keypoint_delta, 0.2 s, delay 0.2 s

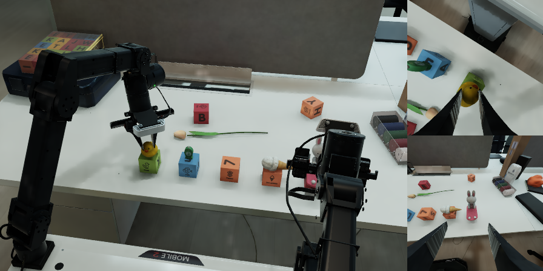R 266 566 637, 21 47 86, 97 1 -24, 74. L -152 672 827, 14 94 -30, -93 2 -37, 28. Camera 762, 0 61 79, 100 0 0

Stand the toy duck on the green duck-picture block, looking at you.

R500500500495500501504500499 L500501499483500493516500506
